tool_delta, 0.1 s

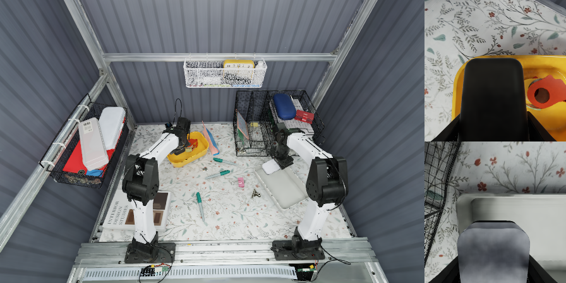R 341 799 503, 16 98 9, 44 1 -90, 59. L -190 781 599, -28 84 47, 84 -2 54, 62. Camera 895, 0 78 63, 100 0 0

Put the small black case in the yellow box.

R489502543497499501459 L474499544500499502458
